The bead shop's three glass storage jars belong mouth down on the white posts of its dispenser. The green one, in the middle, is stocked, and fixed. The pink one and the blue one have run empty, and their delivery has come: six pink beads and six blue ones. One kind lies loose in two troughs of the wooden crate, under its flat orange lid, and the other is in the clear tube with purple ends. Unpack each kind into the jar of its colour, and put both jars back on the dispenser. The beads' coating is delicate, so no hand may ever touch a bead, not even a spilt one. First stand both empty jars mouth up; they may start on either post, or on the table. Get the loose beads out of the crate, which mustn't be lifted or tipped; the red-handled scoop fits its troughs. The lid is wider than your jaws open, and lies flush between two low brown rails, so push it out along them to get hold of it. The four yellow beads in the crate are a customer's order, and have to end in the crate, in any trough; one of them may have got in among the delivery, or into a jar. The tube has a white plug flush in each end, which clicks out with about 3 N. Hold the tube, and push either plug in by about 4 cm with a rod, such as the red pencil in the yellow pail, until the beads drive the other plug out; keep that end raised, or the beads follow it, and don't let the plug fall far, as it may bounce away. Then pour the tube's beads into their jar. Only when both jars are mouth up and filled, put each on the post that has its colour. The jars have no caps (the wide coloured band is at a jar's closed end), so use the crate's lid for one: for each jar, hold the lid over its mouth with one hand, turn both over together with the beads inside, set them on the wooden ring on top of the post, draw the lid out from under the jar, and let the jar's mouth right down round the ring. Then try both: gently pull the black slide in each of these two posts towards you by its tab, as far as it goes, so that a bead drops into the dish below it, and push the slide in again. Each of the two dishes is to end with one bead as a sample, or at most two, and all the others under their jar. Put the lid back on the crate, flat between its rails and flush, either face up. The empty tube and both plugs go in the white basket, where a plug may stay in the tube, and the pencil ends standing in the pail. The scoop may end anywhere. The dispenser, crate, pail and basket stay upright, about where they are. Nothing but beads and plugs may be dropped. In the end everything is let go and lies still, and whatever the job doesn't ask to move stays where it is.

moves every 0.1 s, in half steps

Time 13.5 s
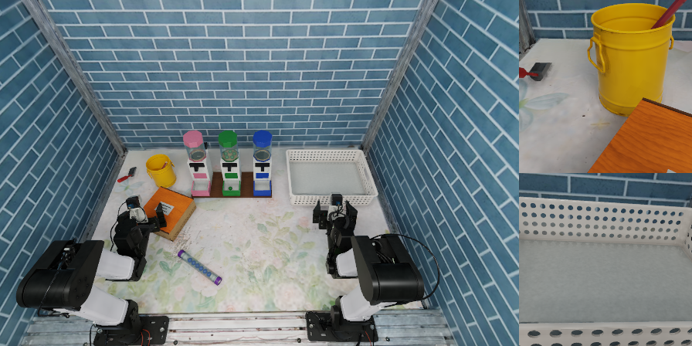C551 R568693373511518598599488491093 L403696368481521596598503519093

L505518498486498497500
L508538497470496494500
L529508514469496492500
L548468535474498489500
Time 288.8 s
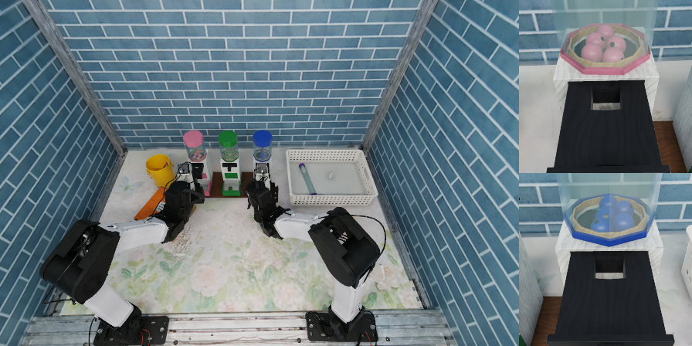C551 R505684392499531595600499502012 L444685390499531595600500501013

R497502507498496499490 L503504508
R497502518 L502502520
R494502530 L502502531
R495502543 L503502545
R495502554 L504504554
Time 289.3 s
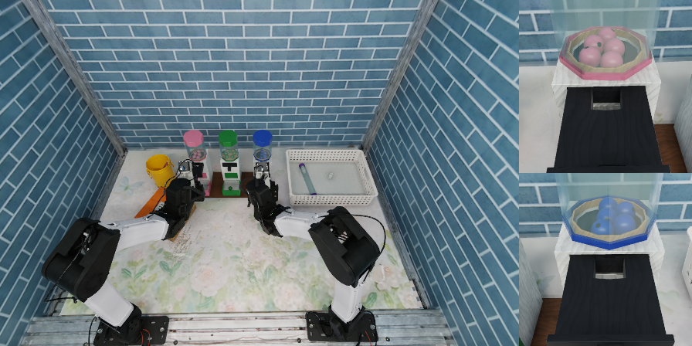C551 R505684394499531595600499502012 L443685393499532595600500501013

R496504559 L503504555
R494504556 L503506551
R496504548 L503506545
R495504543 L503504540
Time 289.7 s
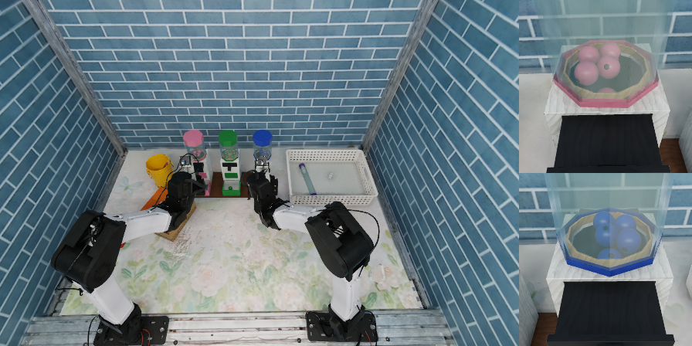C551 R505684399499532595600499502012 L443685398499532595600500501013

R497504540501498498490 L503504536
R497504540 L503504536
R497504540 L503504536
R498502538 L501504535
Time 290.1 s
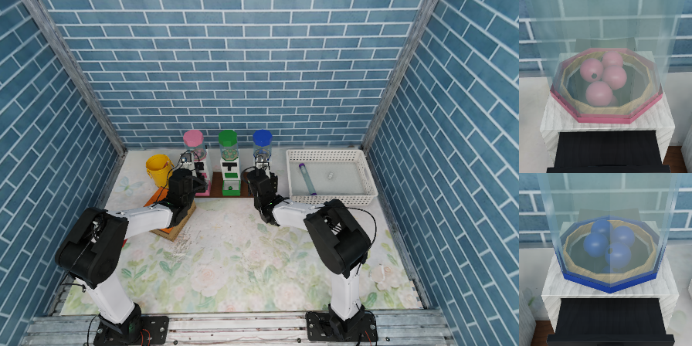C551 R505684402499532595600499502012 L443685401499532595600500501013

R498502536 L502504533
R498502532 L501504529
R498504527 L501504524
R497504524 L502504522
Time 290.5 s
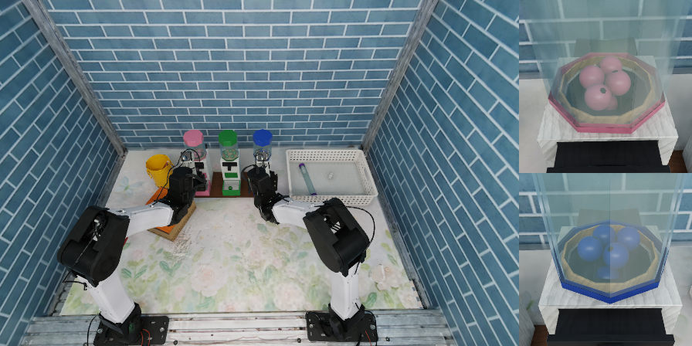C551 R505684403499532595600499502012 L443684402499533595600500501013

R497504523 L502504520
R497504523 L502504520
R497504523 L502504520
R497502518 L502504516
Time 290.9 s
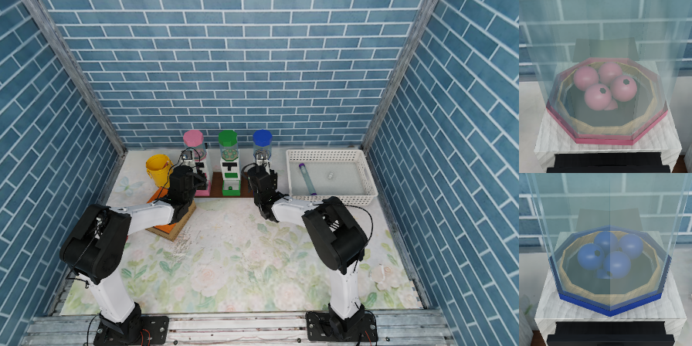C551 R505684405499532595600499502012 L443685404499532595600500501013

R498502510 L503504510
R498502504 L502502505
hold
hold
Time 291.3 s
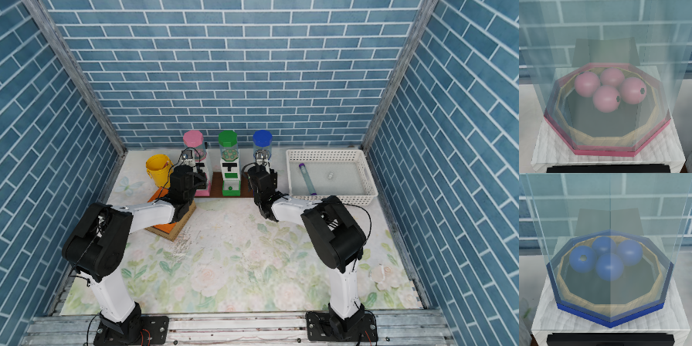C551 R505684406499531595600499502012 L443685405499531595600500501013

hold
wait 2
R497502501500498500530 L502502501502500501529
R497502501500498500531 L502502501502500501529
R497502501500498500523 L500500500501500498522
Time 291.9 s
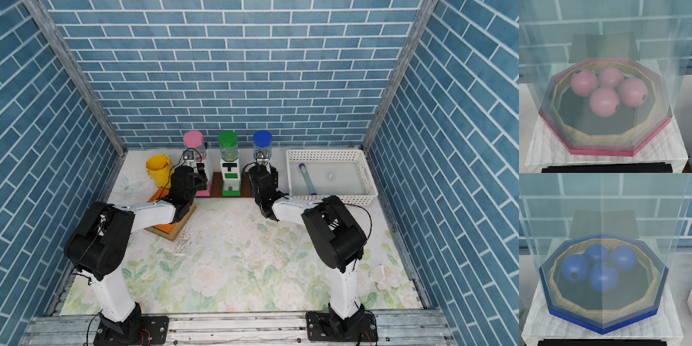C551 R506684407499531595600498501040 L443686405499532595600502500039

R492502499 L501492498
R490500498 L499488497
R491500496 L501488498
R493498497 L499488497
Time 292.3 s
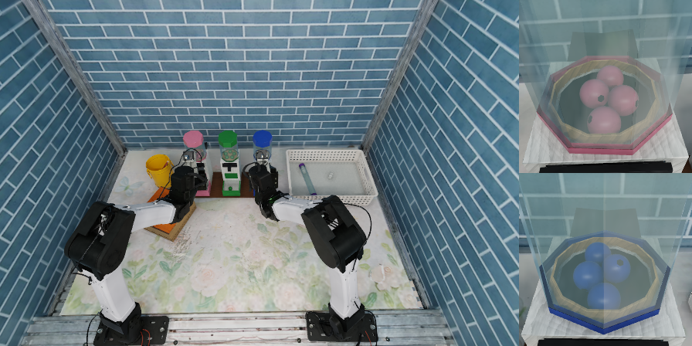C551 R506685407499532595600497502041 L443687405499532595600502500041

R499508482497502503500 L497500481497498497500
R504518469491504501500 L494512467492496499500
R508528443479504498510 L492522441480498501511
R510536418470502494510 L493532422468498504511
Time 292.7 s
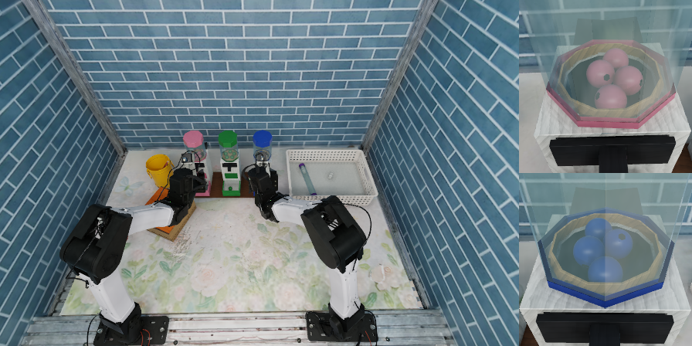C551 R506687405499535594600498502046 L443687402499534594600501501046

R513514410463502496525 L495522416457500504525
R515490415460504497520 L496516419451498504520
R517474427460504499527 L493508428449498503527
R511468435457504500517 L495498438450498501517
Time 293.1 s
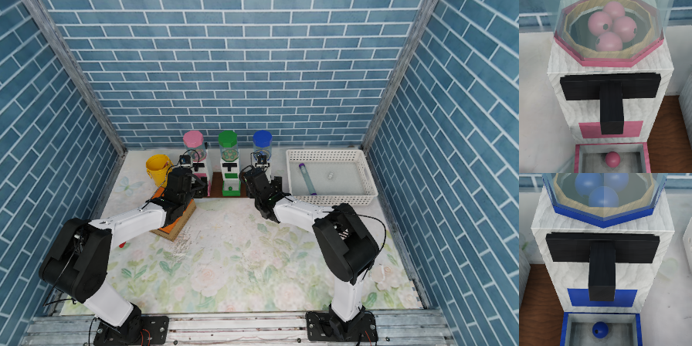C551 R506687394500553585600496502082 L443686391499551586600501501082

R506464444462502502514 L500486448456500502514
R501464449466502504506 L501482455461500499506
R502472458473500502500 L502486462470500501500
R502474464480500501500 L500492468476500501500
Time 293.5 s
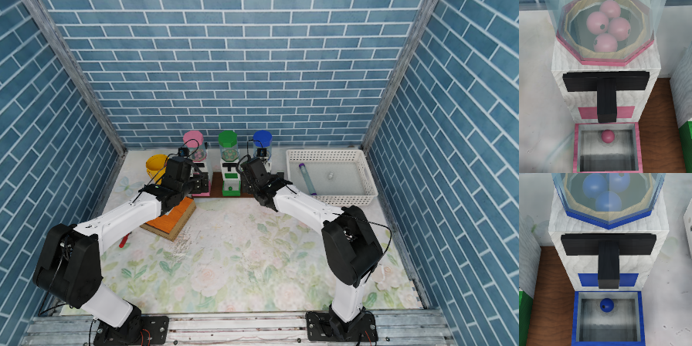C551 R505682391499563578600499502092 L443680389500561579600499501091

R503482471488500502500 L498500473482500501500
R503488476493500501500 L498502478487500501500
R505488478 L499500482491500501500
R503484482 L499496487
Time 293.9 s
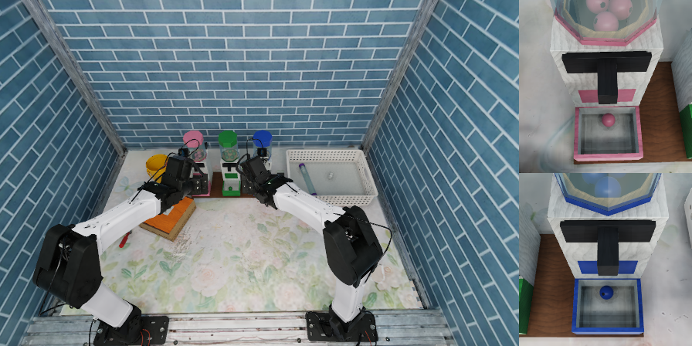C551 R505682389499567574600499502092 L443681387500566575600500501091

R502482484 L500492489
R502480486 L499490491
R503482488 L500490494
R501488492 L500492494
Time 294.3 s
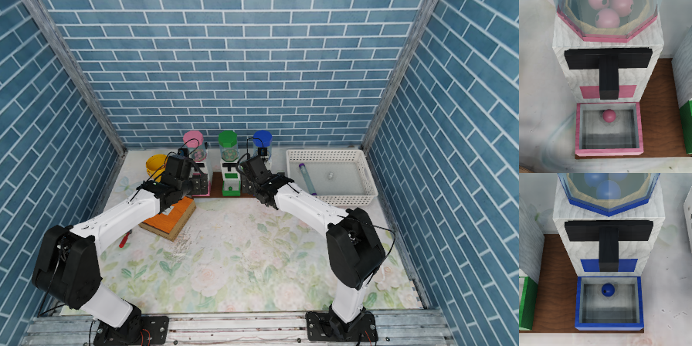C551 R505680388498567574600500502092 L443681386499567574600500501091

R502498494 L502496496
R502506496
R503508499
R503506499
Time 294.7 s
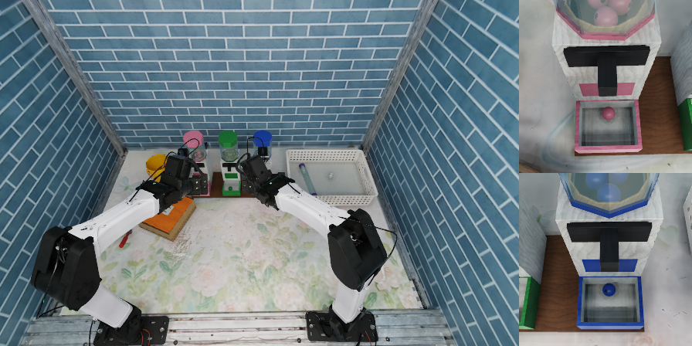C551 R505679387498567574600500502092 L443680385499567574600500501091

R503506499
R503506499
R502506501
hold
hold
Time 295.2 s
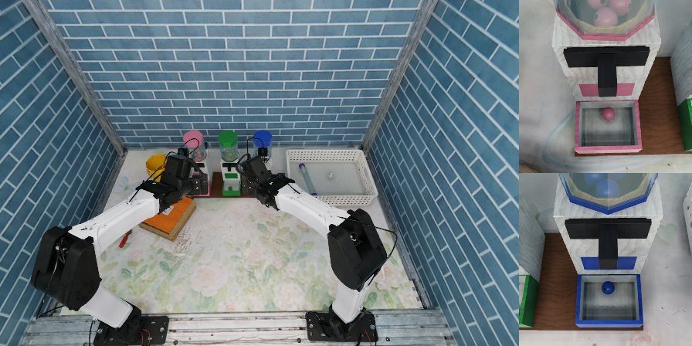C551 R506680387498567574600500502092 L443680385500567574600500501091

hold
hold
hold
hold
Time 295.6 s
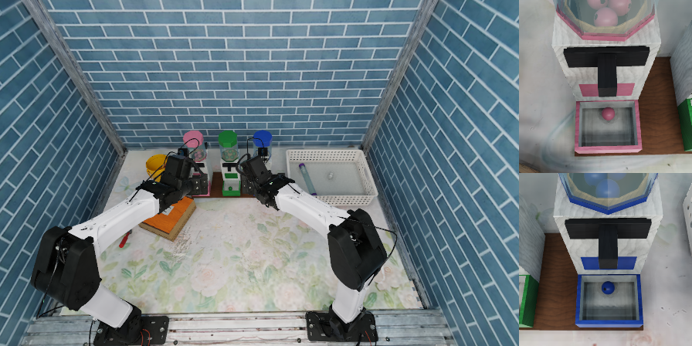C551 R506680387498567574600500502092 L443680385500567574600500501091

hold
hold
hold
hold
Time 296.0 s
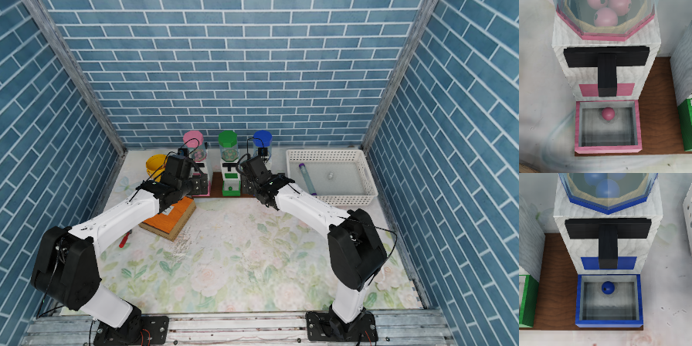C551 R506680387498567574600500502092 L443680385500567574600500501091

hold
hold
hold
hold
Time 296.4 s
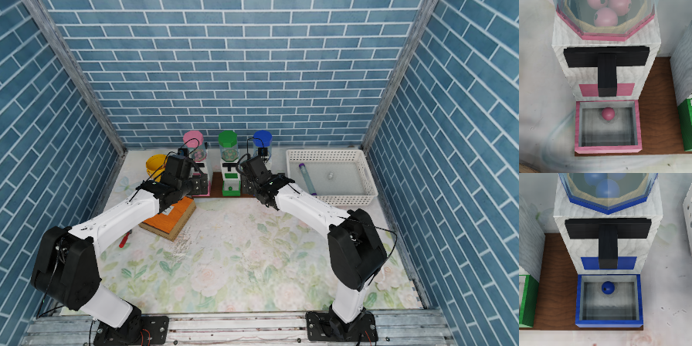C551 R506680387498567574600500502092 L443680385500567574600500501091

done
